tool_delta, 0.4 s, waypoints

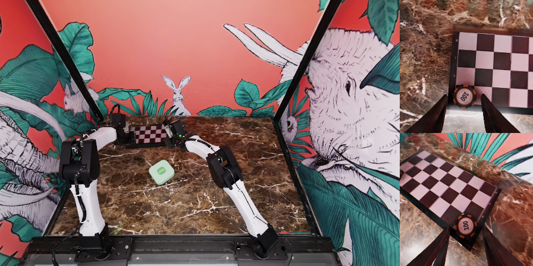R -151 825 632, -46 70 55, 77 -1 64, 55. L -380 826 615, -7 89 46, 99 -1 16, 55. Camera 869, 1 77 64, 100 -2 0

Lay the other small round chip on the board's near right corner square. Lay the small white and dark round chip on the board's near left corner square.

R523500450500501500501 L506498444501501500501
